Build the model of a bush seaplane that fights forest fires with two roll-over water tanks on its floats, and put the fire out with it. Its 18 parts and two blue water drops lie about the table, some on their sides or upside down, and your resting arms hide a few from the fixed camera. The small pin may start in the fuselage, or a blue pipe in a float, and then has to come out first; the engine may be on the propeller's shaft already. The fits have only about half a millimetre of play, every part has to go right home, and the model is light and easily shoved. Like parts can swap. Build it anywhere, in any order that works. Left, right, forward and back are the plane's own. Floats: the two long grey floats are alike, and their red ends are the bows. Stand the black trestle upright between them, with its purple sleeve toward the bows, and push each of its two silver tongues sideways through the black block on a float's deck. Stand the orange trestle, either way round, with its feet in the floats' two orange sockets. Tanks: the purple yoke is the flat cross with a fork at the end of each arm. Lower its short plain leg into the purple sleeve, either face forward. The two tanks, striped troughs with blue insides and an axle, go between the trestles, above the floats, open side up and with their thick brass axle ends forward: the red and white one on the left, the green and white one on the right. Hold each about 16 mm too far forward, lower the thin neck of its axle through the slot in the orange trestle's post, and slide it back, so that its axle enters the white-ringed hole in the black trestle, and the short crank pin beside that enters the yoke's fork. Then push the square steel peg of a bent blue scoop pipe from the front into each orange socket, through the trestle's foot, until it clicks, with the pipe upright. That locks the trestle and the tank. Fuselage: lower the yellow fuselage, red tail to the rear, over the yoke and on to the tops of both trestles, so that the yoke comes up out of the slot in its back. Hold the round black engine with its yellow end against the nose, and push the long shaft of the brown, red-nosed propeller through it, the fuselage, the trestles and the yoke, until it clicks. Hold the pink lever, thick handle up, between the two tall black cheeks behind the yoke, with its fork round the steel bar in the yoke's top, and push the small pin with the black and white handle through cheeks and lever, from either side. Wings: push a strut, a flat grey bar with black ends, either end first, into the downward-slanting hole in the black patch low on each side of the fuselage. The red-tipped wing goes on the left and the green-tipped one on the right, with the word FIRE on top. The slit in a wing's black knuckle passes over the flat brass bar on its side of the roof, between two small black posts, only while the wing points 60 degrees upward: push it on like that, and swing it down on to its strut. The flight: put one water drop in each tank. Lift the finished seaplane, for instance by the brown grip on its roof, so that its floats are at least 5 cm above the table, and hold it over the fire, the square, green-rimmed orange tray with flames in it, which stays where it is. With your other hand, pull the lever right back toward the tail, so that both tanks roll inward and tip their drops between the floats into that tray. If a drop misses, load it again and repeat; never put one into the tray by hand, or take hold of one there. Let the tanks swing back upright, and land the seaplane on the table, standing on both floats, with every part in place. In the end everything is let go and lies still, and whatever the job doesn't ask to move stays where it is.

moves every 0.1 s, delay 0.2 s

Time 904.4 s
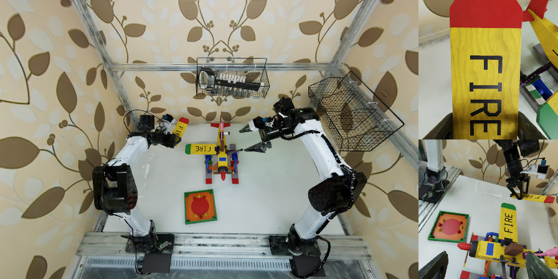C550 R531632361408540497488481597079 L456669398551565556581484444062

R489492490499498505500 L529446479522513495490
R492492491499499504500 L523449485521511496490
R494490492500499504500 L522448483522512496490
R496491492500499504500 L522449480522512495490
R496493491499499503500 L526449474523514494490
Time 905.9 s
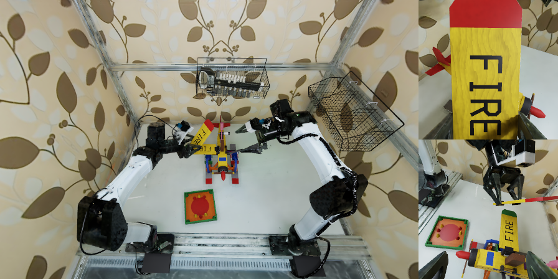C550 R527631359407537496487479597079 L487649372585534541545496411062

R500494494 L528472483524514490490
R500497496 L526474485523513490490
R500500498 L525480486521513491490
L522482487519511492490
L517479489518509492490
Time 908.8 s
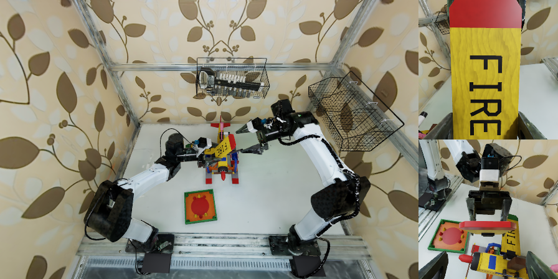C550 R527629357406534494487480597079 L510649359598510515513520403062

L499493500503500499490
L499493500503500499490
L499493500
L499493500503500499490
L499494500
L499494500
L499494500
L499494500
L499494500
L499494500
L499495500
L499494500
L499495500
L499495500
L499495500
L499496500
L499495500
L499496500
L499496500
L499496500
L499496500
L499496500
L499496500
L499497500
L499498501
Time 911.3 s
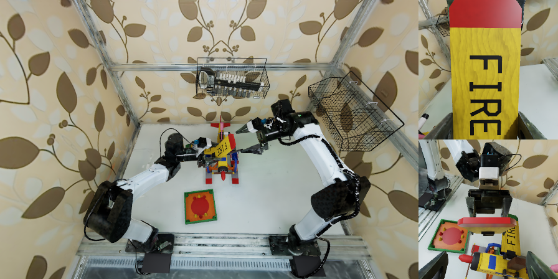C550 R527629357406534494487480597079 L510647359598509515513521403062

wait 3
R495501502501501500500
R491502504502501501500
R483504504503501501500
R480504504504502502500
R483503505504502501500
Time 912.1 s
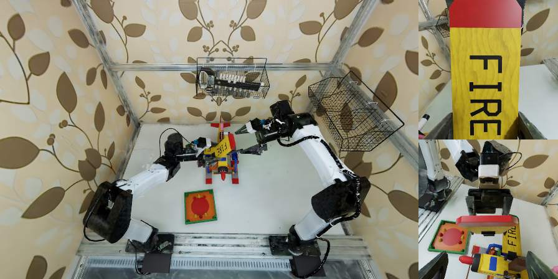C550 R526630357406534494487480597080 L510647359598509515513521403062

R486502507504503500500
R488501508504503500500
R489504506503503499500
R490504505503503499500
R490503506503503499500
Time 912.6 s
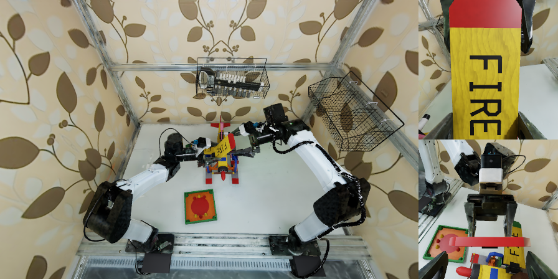C550 R520632356405532493486480597080 L510647359598509515513522403062

R491502506503503499500
R493501506503502498500
R494502505503502498500
R494502505503502498500
R495502505503502498500
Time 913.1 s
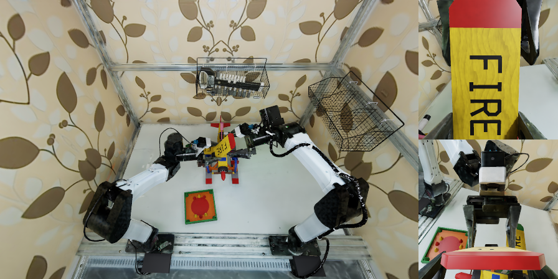C550 R516634356405532493486480597080 L510647359598509515513522403062

R497502506503502498500
R499502506503503499500
R499502506503503499500
R499502506503503499500
R499500506503502499500
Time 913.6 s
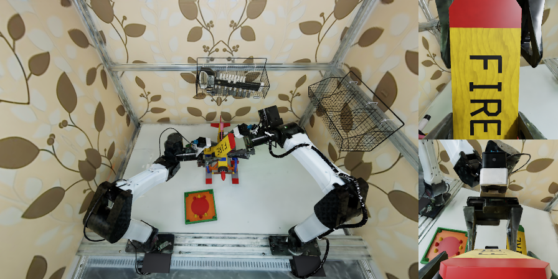C550 R515634355405532493486480597080 L510647359598509515513522403062

R499500506503502498500
R499500505503502498500
R499499505503502498500
R499499505503502498500
R499499505503502499500
R499499505503502499500
R499499505503502499500
R499500505503502499500
R499500505503502499500
R499500505503502499500
R499500504502502499500
R499500504
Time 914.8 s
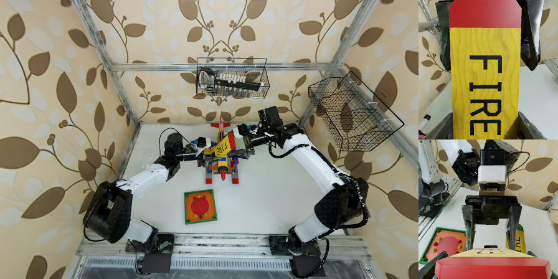C550 R515634356405532494487479597080 L510647359598509515513522403062

R499500503
R499500503
R499500503
R500500503
R500500503
R499500503
R500500503
R499500503
R500500503
R499500503502501499460
R500500503502501499460
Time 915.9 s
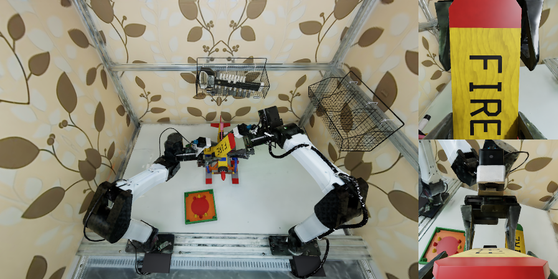C550 R515634356405532494487480597080 L510647359598509515513522403062

R500500502502501499460
R500500502502501499460 L500501502
R500500502502501499460
R499500502502501499460
R499500502
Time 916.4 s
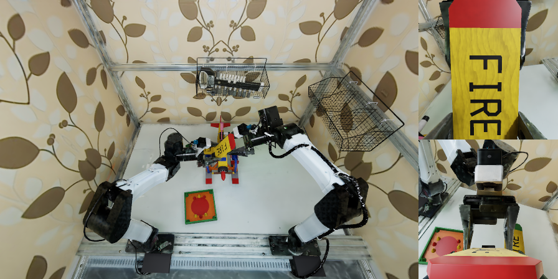C550 R515634356405532494487479597061 L510647359599509514512522403062

R500500502
R500500502
R500500502
R499500502
R500500502
R500500502
R500500502
R500500502
R500500502
R499500502
R500501502
R500501502
R500501502
R500501502
R500501502 L500501501499499500515
R500501502 L500501500499500500515
R499501502 L496501500499500500513
L493503496
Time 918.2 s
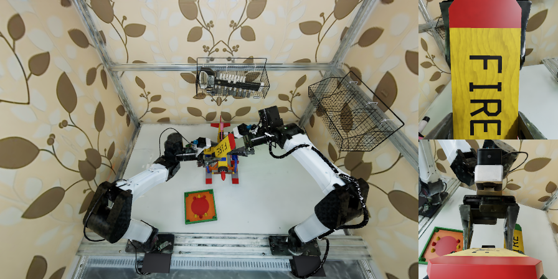C550 R515635357406533496488478597061 L510646360598508516514523404075

R499498499 L483505493497503502500
R499497498 L475506490496503502500
R499497497499498502490 L471510490494503506500
R499498497498498502490 L472513490492503508500
R504496500498498502490 L483519494489504513500
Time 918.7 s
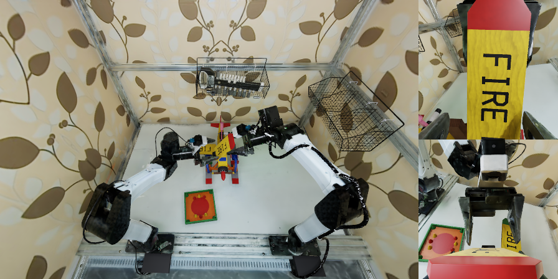C550 R515635358406535498489477597061 L503646362597509521519523405075

R508495503497498503490 L490519499488504516500
R518492511497500504490 L496518503487504520500
R525490519496501506490 L497526507484503522500
R530490524494501507490 L496534508481501525500
R531490525493500508490 L495536506479501526500
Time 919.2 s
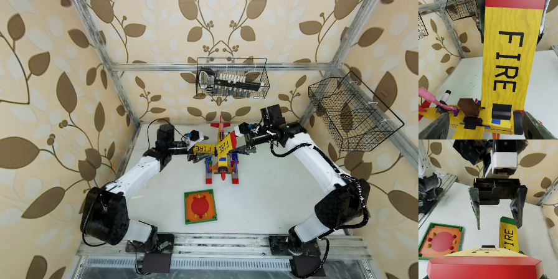C550 R519633360406534500491476597061 L499647367594525522517521404075

R520493513494497507490 L495530497483502519500
R518495512493497507490 L495527496483502519500
R519496513492498508490 L496526497482502520500
R519502518490499508490 L499522506483501521500
R520510520488500508490 L499522506484501521500
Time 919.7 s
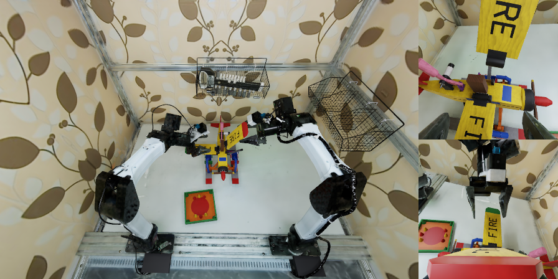C550 R529631370405532505498478597061 L498654376583551521517512402075

R515518517485499508490 L498524499485501516500
R512520516485498508490 L499522494488502511500
R508512510488498508490 L499518488489503507500
R507509508490498508490 L501515487492504503500
R505506506491498508490 L503512486493504501500
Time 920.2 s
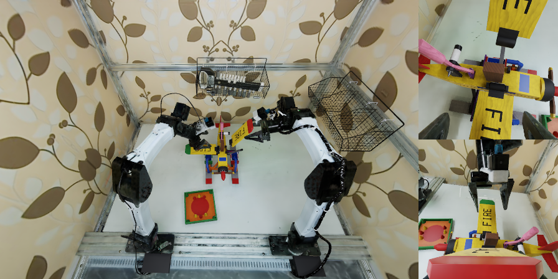C550 R537639380405530505502490600061 L497659384569570518519507402075

R505506508491498508490 L504511486494505499500
R504505506492499508490 L504511485494505499500
R501505504493499508490 L504512485493505499500
R499504502494498508490 L504512485493504499500
R497505502494498508490 L505512485493504499500
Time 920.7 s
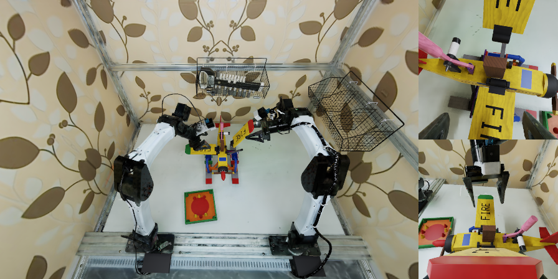C550 R539642382405530504503495600061 L497661384568571518519507402075

R496506501494498507490 L504512485493504499500
R495509501494498507490 L505509485493504498500
R495508500493498507490 L504508485494504498500
R495506499493498507490 L504507485494504498500
R495504498494498507490 L504507485494504498500
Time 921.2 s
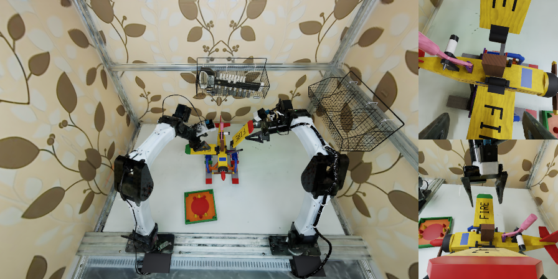C550 R538644383404529504503495600061 L497662384568571518519506402075

R496503498494498507490 L505505486494504498500
R497500497494498507490 L504505486494504498500
R497497497495498507490 L504505485494504498500
R497497496495498507490 L504505485494504498500
R497497496495498507490 L504505485494504498500
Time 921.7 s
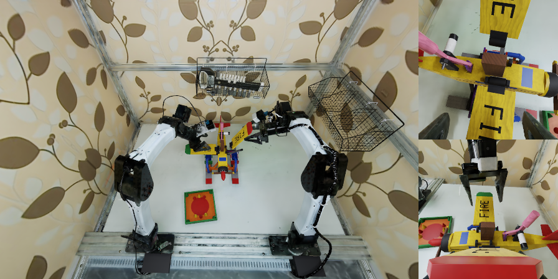C550 R538646384404529504503496600061 L497663384568572517519506402075

R497496496495498507490 L504505485494504498500
R497495496495498507490 L504505485494504498500
R497495495495498507490 L504503486494504498500
R497495495495497506490 L504501488495504498500
R497494495495497506490 L503500491496503498500
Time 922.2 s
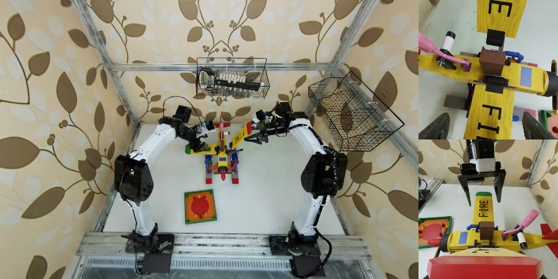C550 R538647384404529504504497600061 L497664383568572515518504402075

R497494495496497506490 L503499494497502498500
R497494496496498507490 L502499495498502499500
R497495496496498507490 L502499495
R497495496496497507490 L502499496
R497494495496497506490 L502499496
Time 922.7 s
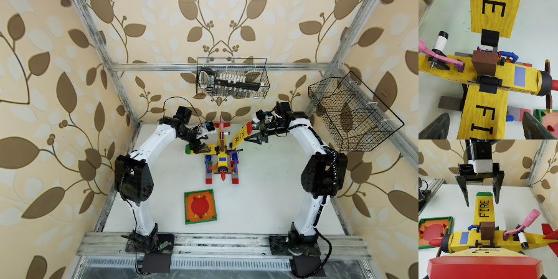C550 R538647384404529504504497600061 L497664382568572513516502401075

R497494495496497506490 L502499496
R498493496497497507490 L502499497
R498493496497498507490 L502499497
R497493496497498507490 L502499497
R497493496497498507490 L502499497
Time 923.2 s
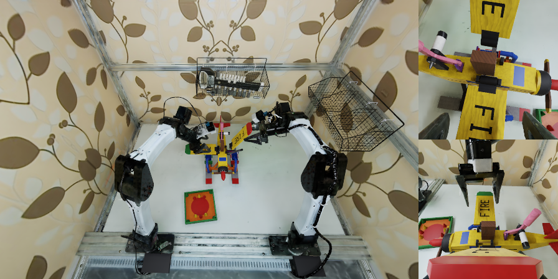C550 R538647383404529504503498600061 L497664381568572513516502401075

R498493496496497506490 L502499497
R498492495496497506490 L502498497
R498492495496497506490 L502498498
R498495496496498507490 L502498499
R498496496496498507490 L501498500
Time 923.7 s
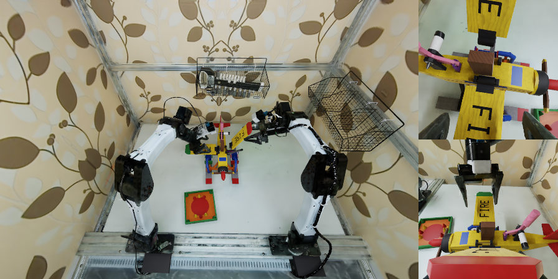C550 R538647384404529504503497600061 L498664381568572512515501401075

R498496497496498507490 L501498501
R497495496496498507490 L501498501
R498494496496498507490 L501498501
R498494495496498506490 L501498501
R498493495496497506490 L501498501
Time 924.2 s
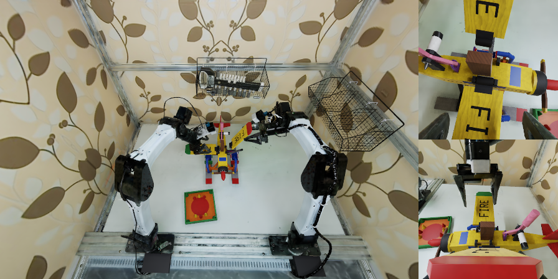C550 R538647384404529504503497600061 L498664380569572511515501401075

R498494495496497506490 L501498501
R498493495496498506490 L500498501
R498494496496498507490 L500499501
R498494496496498507490
R498494496496498507490
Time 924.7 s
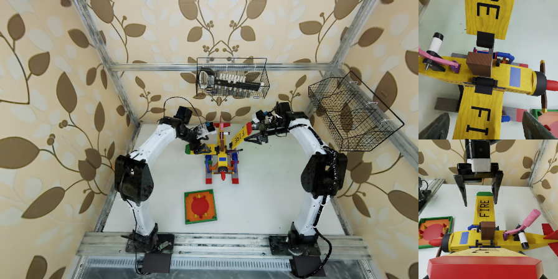C550 R538647384404529504503497600061 L498664380569572511515501401075

R498494496496498506490
R498495495495498506490
R498494495496498507490
R497494496497498507490
R497494495498499507490
R497493493499499507490
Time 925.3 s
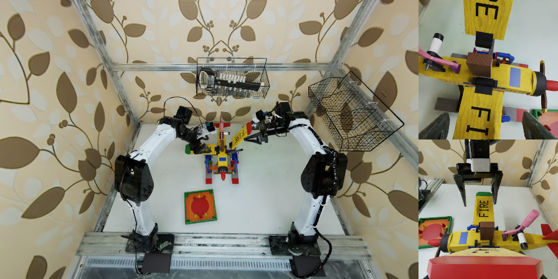C550 R538647384404529504503497600061 L498664380569571511515501401075

R497491491499499507490
R497488491501499506490
R497488492500498506490
R497490493499498506490
R497493495497497506490
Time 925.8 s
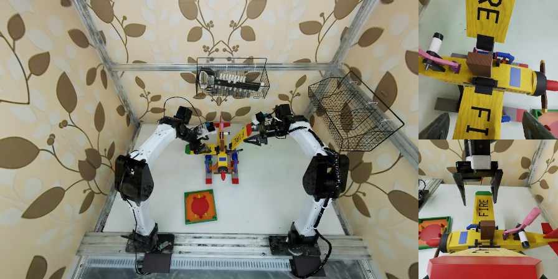C550 R537648383404528506505495600061 L498664380569572511515501401075

R497494494497497506490
R496494494497497505490
R496495494496497505490
R496495495496497505490
R497496496496497505490
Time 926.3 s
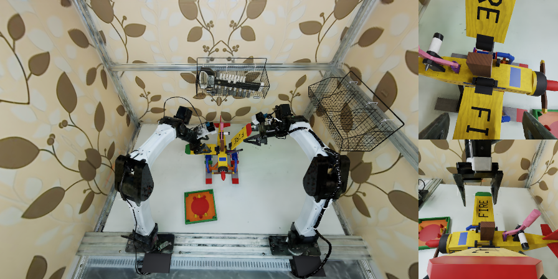C550 R537648383404528506505495600061 L498664380569572511515501401075

R497497496496497505490
R497497496496497505490
R496498497496497505490
R496498497496497505490
R496498498495497505490
R497499498495498505490
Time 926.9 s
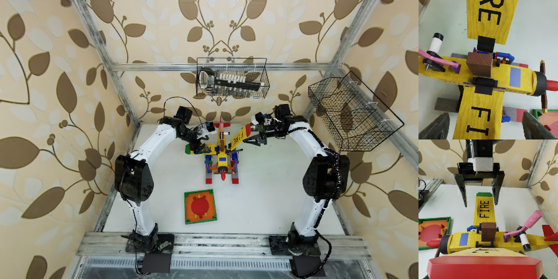C550 R536648383404528505504495600061 L498664380569572511515501401075

R498499498495498505490
R498499498496498505490
R498499498496498505490
R498499498496498505490
R498499498495498505490
R498499498495498505490
R498499498495498505490
R498499498495498505490
R498499498495498505490
R498499498496498505490
R498499498496497505490
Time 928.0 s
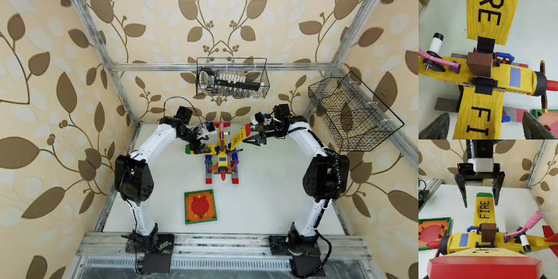C550 R536648383404528505504495600061 L498664380569572511515501401075

R498501498497498504490
R498501499497498504490
R499500499498498503490
R499500499498498503490
R499501499498499503490
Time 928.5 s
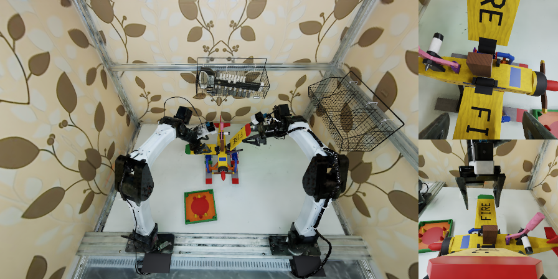C550 R536647382403525504503497600061 L498664380569572511515501401075

R499501499498499503490
R499500499498499503490
R499500498498499502490
R499500498498498502490
R499500498498498502490
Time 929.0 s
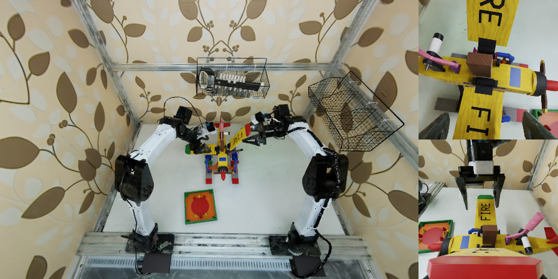C550 R536648383403525504503497600061 L498664380569572511515501401075

R499500498498499502490
R498500499
R498501499
R497501499
R497502498499498501490
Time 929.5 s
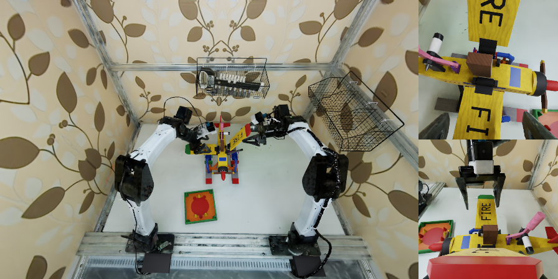C550 R536648382403525504503498600061 L498664380569572511515501401075

R497502498
R498502498
R498502498499499500490
R498503499
R498503499
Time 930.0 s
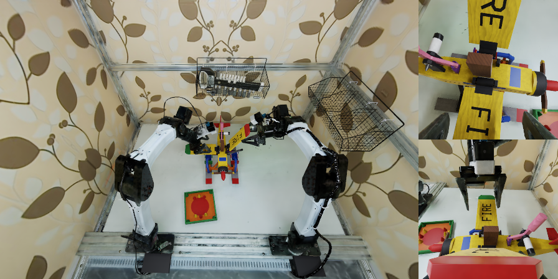C550 R535648382403525503503498600061 L498664380569572511515501401075

R498504499
R499504500
R499505500
R499505500
R499505500
R499505500
R499505500
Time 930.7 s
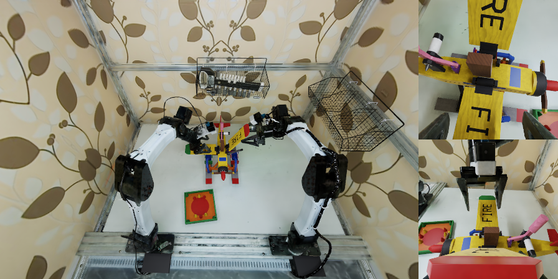C550 R534648382403525503502497600061 L498664380569572511515501401075

R499505500
R500505500
R500505500
R500505500
R500505500
R500505500
R500505500
R500505500
R500505500
R500504500
R500503500
R500503501
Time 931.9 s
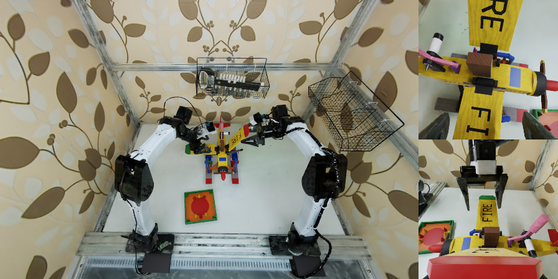C550 R534648382403525503502498600061 L498664380569572511515501401075

R500503501
R500503501
R500503500
R500502500
R500502500
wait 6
R500501501
R500501501
R499501501499499500490
hold
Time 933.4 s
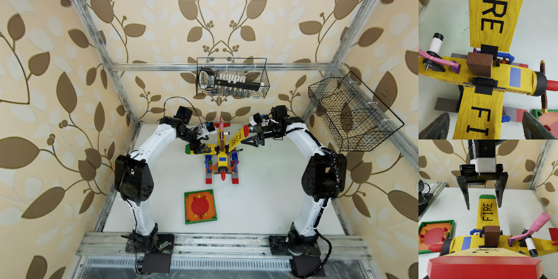C550 R534649382403525502502499600061 L498664380569572511515501401075

R499500500
hold
R499500500
hold
R498501500
R498501500
R498501500
R499501501500499499490
R499501500
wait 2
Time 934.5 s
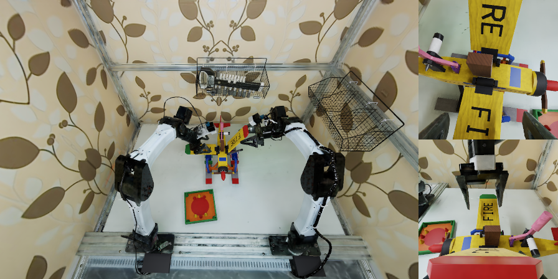C550 R533651382403525501501501600061 L498664380569572511515501401075

R500497500
R500497500
R500497500
R500497500
R500497500
